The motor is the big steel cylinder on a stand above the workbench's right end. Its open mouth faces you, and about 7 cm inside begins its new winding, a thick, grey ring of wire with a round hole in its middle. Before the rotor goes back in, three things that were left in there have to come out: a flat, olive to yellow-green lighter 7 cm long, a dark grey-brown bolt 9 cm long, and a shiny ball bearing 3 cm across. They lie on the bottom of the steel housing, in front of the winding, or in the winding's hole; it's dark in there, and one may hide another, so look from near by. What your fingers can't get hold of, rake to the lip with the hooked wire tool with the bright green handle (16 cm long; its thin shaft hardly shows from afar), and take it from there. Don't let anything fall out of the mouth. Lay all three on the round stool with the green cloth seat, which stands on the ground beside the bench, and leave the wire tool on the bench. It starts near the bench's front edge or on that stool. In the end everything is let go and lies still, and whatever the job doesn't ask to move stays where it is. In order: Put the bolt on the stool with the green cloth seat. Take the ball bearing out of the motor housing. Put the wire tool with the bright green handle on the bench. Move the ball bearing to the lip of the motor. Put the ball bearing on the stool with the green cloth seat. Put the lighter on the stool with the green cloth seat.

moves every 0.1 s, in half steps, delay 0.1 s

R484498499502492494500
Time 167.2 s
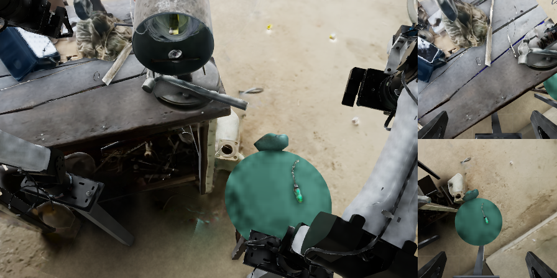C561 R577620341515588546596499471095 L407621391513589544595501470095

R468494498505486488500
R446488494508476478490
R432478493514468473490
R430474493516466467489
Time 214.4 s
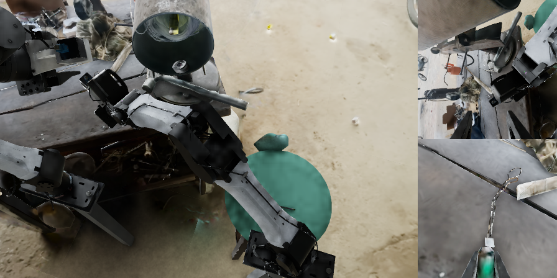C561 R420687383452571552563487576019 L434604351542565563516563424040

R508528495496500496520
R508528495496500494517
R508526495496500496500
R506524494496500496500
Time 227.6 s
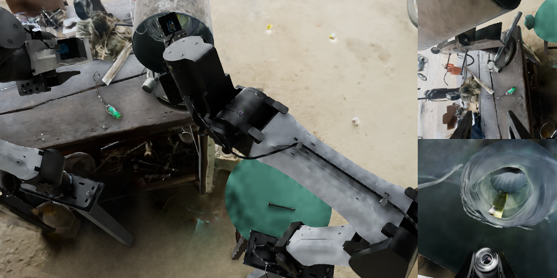C561 R481608358468536587591485540029 L434604351542565563516563424040

R496496500
R496496500
R496496500
R496496500
R496496500
R496496500
R498496500
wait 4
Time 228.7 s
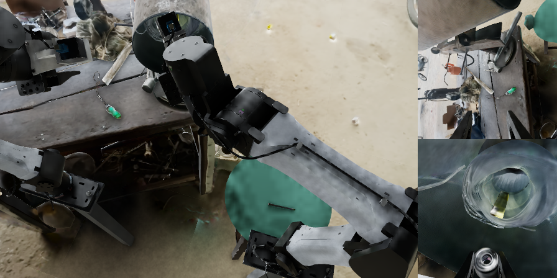C561 R481608358467536587590485540029 L434604351542565563516563424040

R505496484504502502500
R510494469508502505500
R526498444508502505500
R541506433506506502500
R558532444500508498500
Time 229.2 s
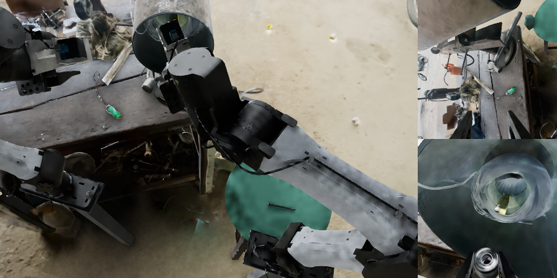C561 R482605350463529588590488542029 L434604351542565563516563424040

R567556459494510494500
R566570475491510491500
R561584492489508489500
R560594504489506489500
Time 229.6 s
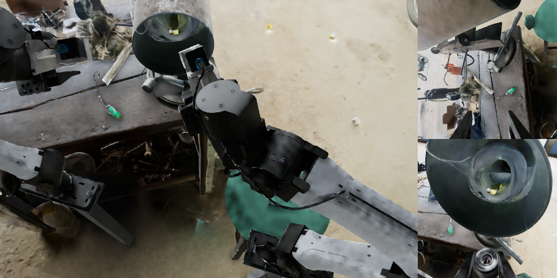C561 R493612343464528589591489540029 L434604351542565563516563424040

R559602512487504489500
R538578507489498491500
R530570506490494493500
R532572506492492493500
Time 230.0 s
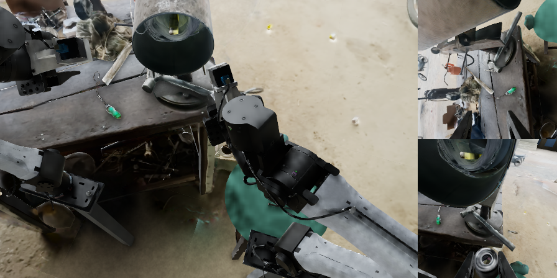C561 R501621345467531589592489537029 L434604351542565563516563424040

R542590507491492491500
R530574504491494491500
R526570502492492493500 L508500499504504502500
R526574504492490493500 L516500495508506507500
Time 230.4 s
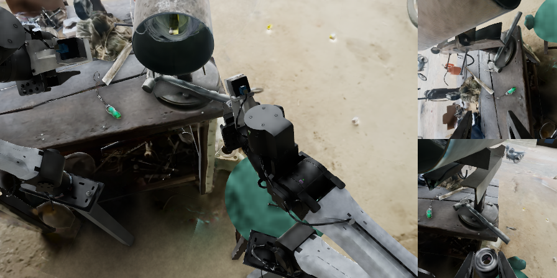C561 R508631346468533589592489538029 L434604351542565563515563424040

R542590505490492493500 L525500494511508511500
R530574504490492493500 L522500498509506511500
R524570502490488493500 L526500498513504513500
R524570502492488495500 L528498496517508515500
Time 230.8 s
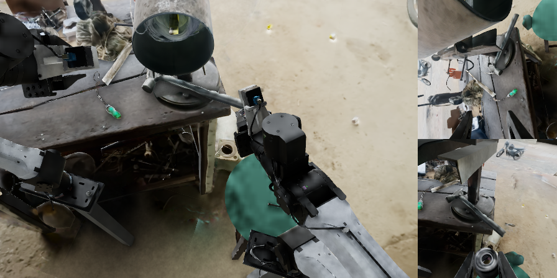C561 R516642348468536588592489538029 L439604349543564563507567427040

R538586503490490495500 L535494492521512517500
R526574500490490495500 L524496498517506515500
R520572499492486495500 L524494498519508517500
R522572502494486498500 L524494496521510519500
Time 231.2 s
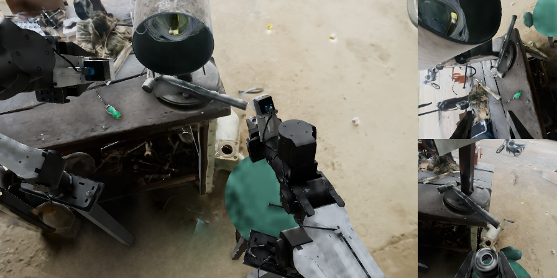C561 R523650349469537587592489538029 L444604348543563565500572431040

R534586502492488497500 L530492494525512522500
R522570500492488497500 L522496498521510519500
R516570499492486497500 L522496498521510519500
R516570499494486498500 L526494496523512520500
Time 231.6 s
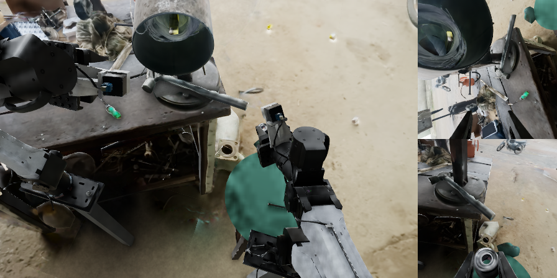C561 R530661351468539586592489539029 L451605346541561568487578438040

R530586500492488499500 L530490494525514522500
R520572497492488499500 L526492496521510517500
R516566499496486500500 L528492496521510517496
R516562501500486500500 L528492494521512519500
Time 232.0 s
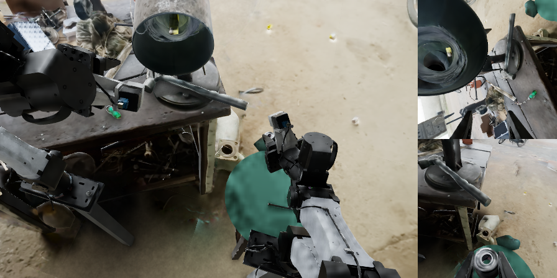C561 R536672352468543584591491539029 L455605344540559570478581445039

R526574502498488500500 L535490492525514520500
R518562497498490500500 L528492496521512517500
R514556499502488498500 L526492498521512517500
R516550505506486498500 L528490498521512519500
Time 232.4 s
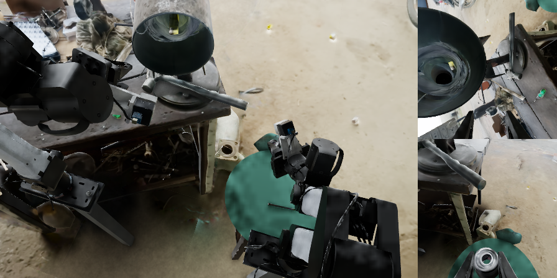C561 R541683353467546583591492540029 L460605343540556573468583454037

R524574502500488500500 L532488496523514522500
R516556499500490500500 L528492496519512519500
R514546505506488498500 L524494500521510519500
R517546513508488497500 L522490502521510521500
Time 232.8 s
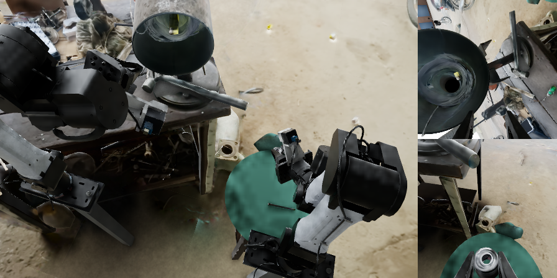C561 R546694353466548581591493542029 L464604342539554574458582462037

R523572510502488498500 L524490502522512524500
R516560503500490500500 L520492501521510521500
R512558501502490500500 L516494505520510523500
R508564499500488502500 L516492507520510523500
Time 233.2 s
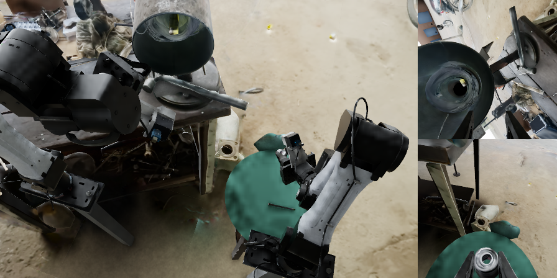C561 R551703356466547582590490543029 L468604342538552577448581471037

R512588495494490504500 L520490507522510526500
R507574488492492505500 L516492507519508521500
R501574488494490506500 L515494509520506523500
R499580486491490507500 L513492511520506525500
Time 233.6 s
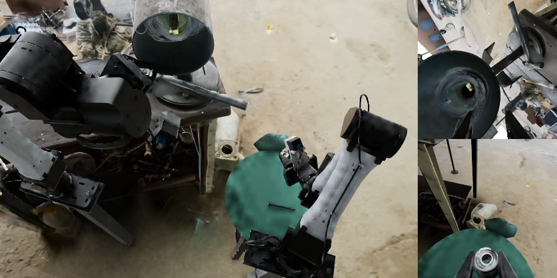C561 R556713358466547582589488544029 L470603342537550578440577480037

R503600484489490507500 L513492515522506530500
R496582478487492509500 L509494515520506525500
R494582477487490509500 L505496516520506527495
R494586477487490511500 L505494516522506530495
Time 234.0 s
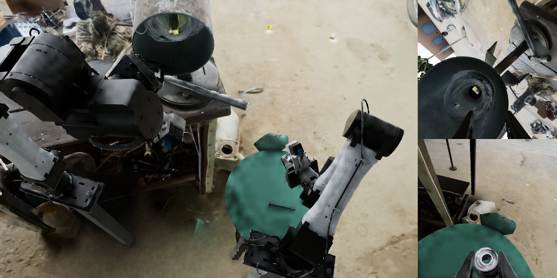C561 R560724360466547581588486545029 L473602343535548580432572487035

R496604478485490511500 L509494517524506532500
R488592469483492515500 L507496515520504527500
R482592465481492517500 L505496514520504529500
R484598465481492517500 L505494518522504530500
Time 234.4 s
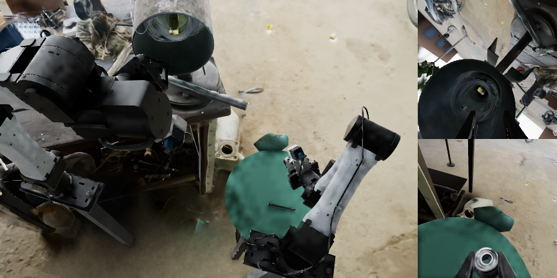C561 R564736363466547581587483546029 L475602345533545583424564495033

R489614463479492517500 L507492519524504534500
R483596461479492519500 L503496516520504529500
R475594458479492519500 L507494521524506534500
R467592458479492519500 L506494523525506538500
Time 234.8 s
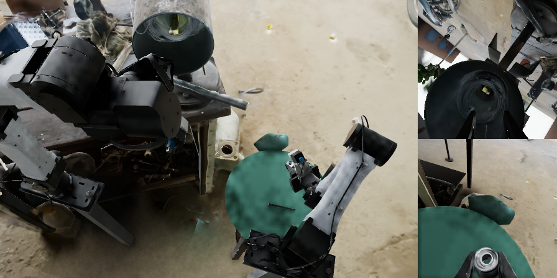C561 R568747364466548581586482547029 L476601347530542586416555503033

R461588455479492521500 L508496523524504534500
R461572453479494521500 L512498525523504540500
R461554453481496521500 L516496529525504544500
R463544455483496521500 L513494537525502544500
